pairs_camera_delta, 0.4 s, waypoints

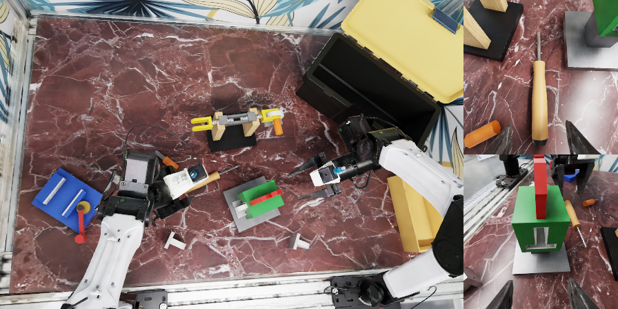R 160 76 806, -90 38 21, -35 -92 17, 55. L -113 79 801, 46 -7 89, 43 89 -15, 55. Camera 857, 17 -24 -96

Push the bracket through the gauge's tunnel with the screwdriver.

R: position x=+0 y=+0 z=+0 rotation rx=+0.1 ry=+0.0 rz=+0.0 grip=+1 | L: position x=+16 y=-8 z=+27 rotation rx=+1.7 ry=+0.3 rz=+0.8 grip=-1
